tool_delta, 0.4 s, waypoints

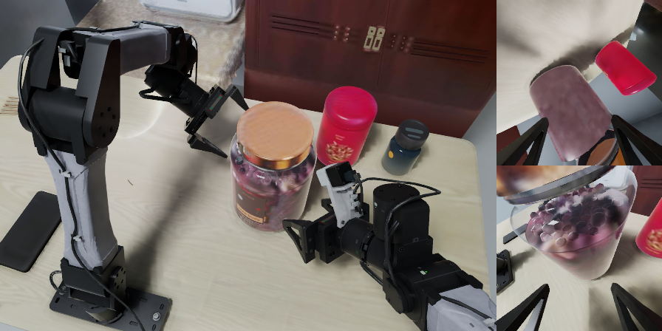R 107 591 316, -58 50 65, 80 22 55, 90. L -20 578 486, 77 57 -30, 62 -55 56, 92. Camera 700, 0 82 58, 100 0 0

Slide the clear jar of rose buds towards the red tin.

R479499514472509513499 L502509512514488521500
